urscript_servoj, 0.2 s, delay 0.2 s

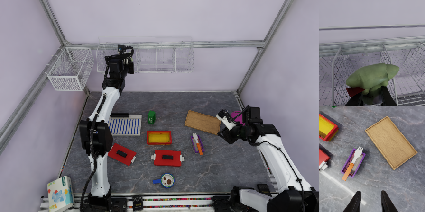R joints -4 68 60 -54 -20 -34, 287 -267 187, 47 32 -82, 56 -83 1, 29. L joints -8 124 122 -5 1 1, 647 214 373, 98 -14 -10, -15 -99 -1, 24. Camera -118 63 894, 64 -2 -77, -2 -100 1
servoj([-0.0673, 1.1903, 1.0406, -0.9338, -0.3538, -0.6006]) # right
rq_move(176) # right
servoj([-0.1364, 2.1560, 2.1354, -0.0809, 0.0097, 0.0102]) # left
rq_move(192) # left

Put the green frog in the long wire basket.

rq_move(174) # right
servoj([-0.1218, 2.2878, 2.3264, -0.0578, -0.0028, -0.0010]) # left
rq_move(203) # left
